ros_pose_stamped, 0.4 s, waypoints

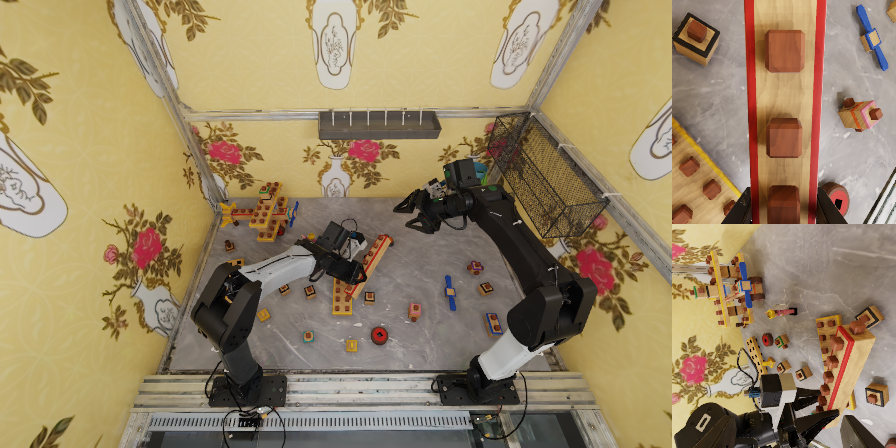R 381 -126 294, 36 67 -65, -21 -62 -76, 59. L 290 -2 124, 12 -61 -78, -59 -68 44, 31. Camera -141 58 882, 65 1 -76, 0 -100 -2
right_pose: {position: {x: 0.3815, y: -0.1255, z: 0.2942}, orientation: {x: -0.892, y: 0.171, z: -0.123, w: 0.400}}
right_gripper: {position: 0.0590}
left_pose: {position: {x: 0.2896, y: -0.0023, z: 0.1240}, orientation: {x: 0.902, y: -0.277, z: 0.155, w: 0.293}}
left_gripper: {position: 0.0312}

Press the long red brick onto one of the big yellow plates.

right_pose: {position: {x: 0.3814, y: -0.1259, z: 0.2867}, orientation: {x: -0.894, y: 0.167, z: -0.119, w: 0.398}}
right_gripper: {position: 0.0589}
left_pose: {position: {x: 0.3082, y: 0.0149, z: 0.1065}, orientation: {x: 0.861, y: -0.440, z: 0.160, w: 0.199}}
left_gripper: {position: 0.0000}
